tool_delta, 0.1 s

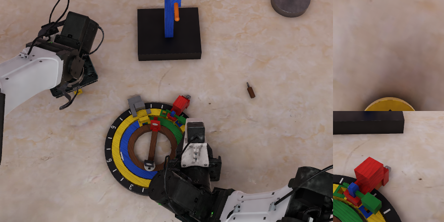R 54 787 267, -1 39 92, 100 -1 2, 25. L -216 825 425, -18 92 35, 90 1 44, 45. Camera 845, 0 92 39, 100 0 0

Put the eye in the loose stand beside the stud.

R500500500500500500501 L506532468488504512489
